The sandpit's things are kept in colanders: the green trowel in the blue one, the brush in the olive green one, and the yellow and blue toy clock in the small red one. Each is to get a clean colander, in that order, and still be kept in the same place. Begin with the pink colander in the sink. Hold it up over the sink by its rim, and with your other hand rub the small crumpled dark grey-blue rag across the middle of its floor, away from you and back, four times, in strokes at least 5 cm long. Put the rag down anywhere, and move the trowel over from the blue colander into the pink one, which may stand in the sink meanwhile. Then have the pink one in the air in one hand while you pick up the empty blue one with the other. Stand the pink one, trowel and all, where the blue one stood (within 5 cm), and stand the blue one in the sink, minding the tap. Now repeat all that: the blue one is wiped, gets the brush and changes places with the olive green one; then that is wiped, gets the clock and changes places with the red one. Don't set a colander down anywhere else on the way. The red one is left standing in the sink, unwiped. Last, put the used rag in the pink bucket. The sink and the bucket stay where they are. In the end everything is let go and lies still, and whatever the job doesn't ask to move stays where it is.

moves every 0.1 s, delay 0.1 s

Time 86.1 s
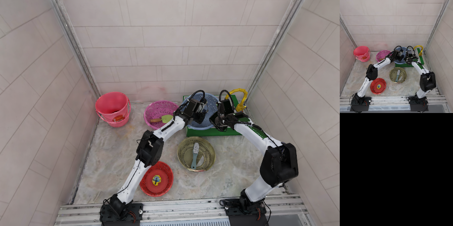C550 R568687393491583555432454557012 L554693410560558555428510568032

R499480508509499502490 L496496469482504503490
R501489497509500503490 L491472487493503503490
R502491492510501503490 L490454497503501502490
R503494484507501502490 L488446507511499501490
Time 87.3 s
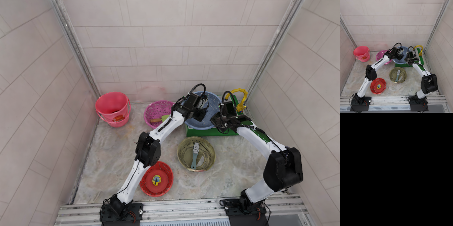C550 R568685391488579561433448554012 L552682404560564549429514569032

L498489502
R501502500 L499500502
R501502500 L500507502
L500508502
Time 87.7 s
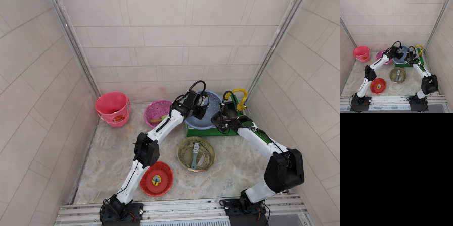C550 R568684391488578562434447553012 L551676404561561551429512570032

L500508501
L501508501
L501508501
L501507500
L501507500
L501507501
L501507500
L501507500
L501507500
L501507500
L501507500
L501506501
L501506501
L501505500
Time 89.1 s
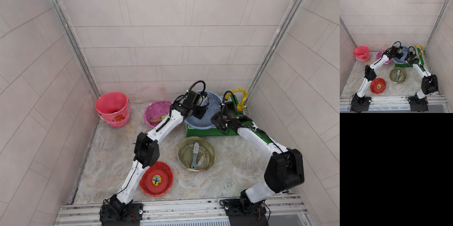C550 R568684391488578562434448554012 L551677405560562551429512569032

hold
L500497500
L500497500
L498493498
L497488496
L492481492
L487473488
L476468480500501502490
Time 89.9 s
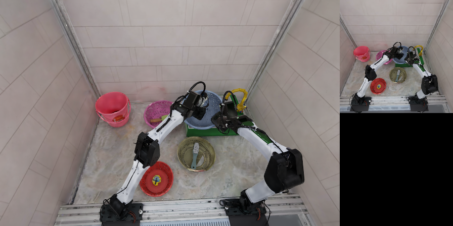C550 R568684391488578562434448554012 L551679404560563550429512569032

L466459474502501503490
L453459468504502506490
L445464465505503508490
L439480463504504511490
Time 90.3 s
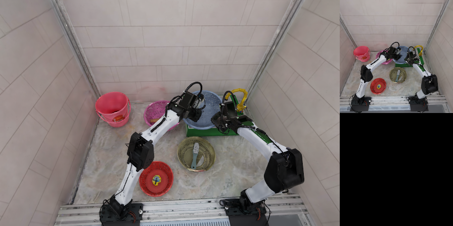C550 R568684391488578562434448554012 L541676397556568548429510569032

L436493463504505513490
L436510464502506515490
L437520466502506517490
L443529470501507517490
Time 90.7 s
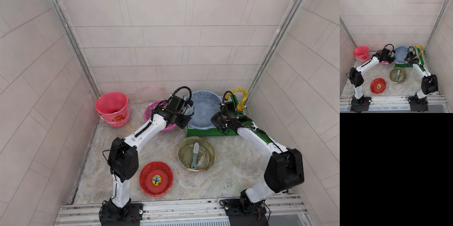C550 R568684391488578561434448554012 L521678385548576545430501572032

L447536473500507517490
L453543478499507516490
L457546481499507515490
L463546485499507513490
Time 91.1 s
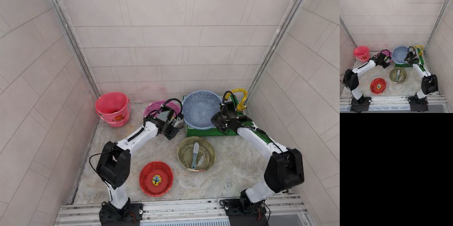C550 R568684391488578561434448554012 L504695375534586537435493576032

L468543488500507511490
L477537494501506508490
L484535497502505505490
L491532501503503503490
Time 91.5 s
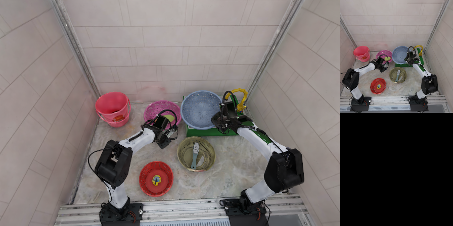C550 R568684391488578561434448554012 L493712370525592531440489579032

L495533501502502502490
L498527502
L500520502
L500509503
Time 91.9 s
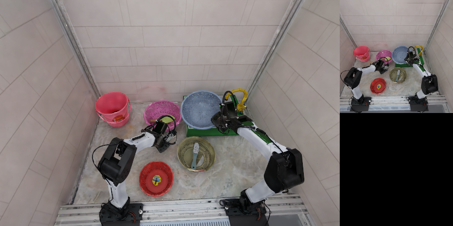C550 R568684391488578561434448554012 L492722369523592531442487580032

L500504501
hold
L498502498
L497503496
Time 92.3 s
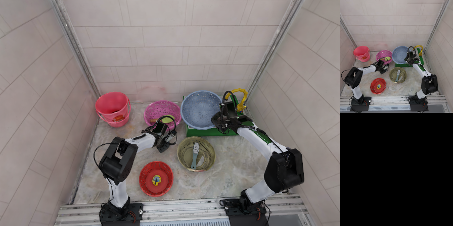C550 R568684391488578561434448554012 L492723371524591534442486580032

L497503496
L497503496498501501523
L498502497498501501523
L498502497498500501521
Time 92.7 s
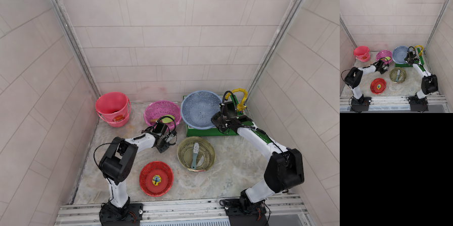C550 R568684391488578561434448554012 L492723371524591534442486580043

L499501497
L499501497
L499501498
hold
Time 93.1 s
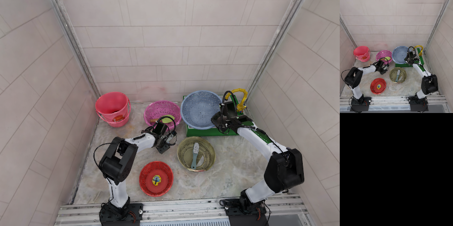C550 R568684391488578561434448554012 L492724370523592532442486581054

hold
hold
L501499501
L501498502
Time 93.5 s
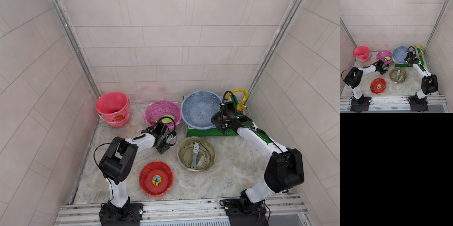C550 R568684391488578561434448554012 L491724370523592532442487581054

L501498502
L501498502
L501498502
L501498502
L501498501
L501498501
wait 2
L500494500
L499489498
L498478496
L497467495
L503453492502497498500
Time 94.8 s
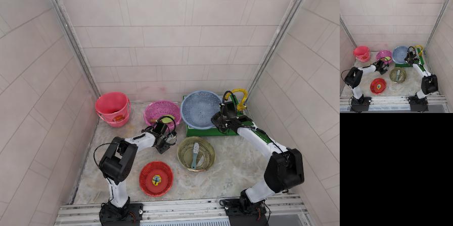C550 R568684391488578561434448554012 L491723369522593530442488581054

L509443491503494497500
L524443486503487497500
L535448482502481497500
L548459478502473496500
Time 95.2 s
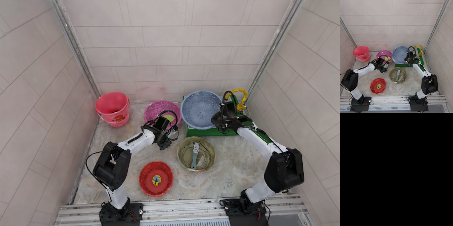C550 R568684391488578561434448554012 L496707368523591535437487577054

L551467478503466494500
R497499504499499501490 L551482481505461493500
R495497507498499501490 L549497485505459492500
R488495513496497503490 L538516490505461492500
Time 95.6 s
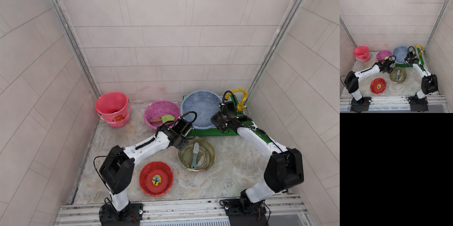C550 R568684392488578561434448554012 L518696361521587544421489560054

R483495516494495504490 L529523494506463491500
R472496517490492506490 L518525498507469492500
R464497516487489507490 L515525501508475492500
R452501510484483508490 L511519502508482493500
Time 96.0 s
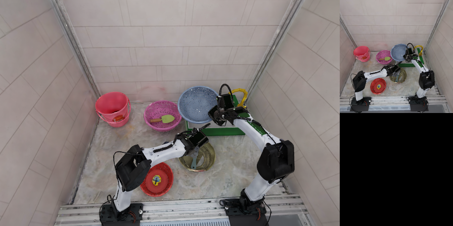C550 R563680400484580558433448553012 L529705356512586550407493535054

R444505503482478509490 L508517501507488495500
R443511494482476509490 L503512499505493498500
R444515488482475509490 L500508500504495500500
R453519484483478507490 L497505501504496501500
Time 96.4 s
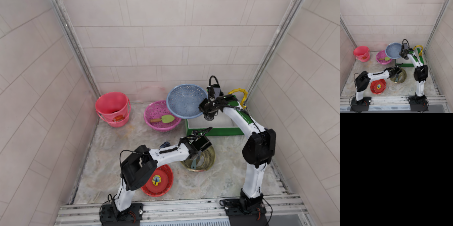C550 R547679407469584545428449546012 L532709356511584554403497525054

R459518485485481506490 L496505500504497501500
R470516485487485504490 L497505500503498501500
R477513486489488504490 L496505499503498502500
R486510486492492503490 L497504499502499502500
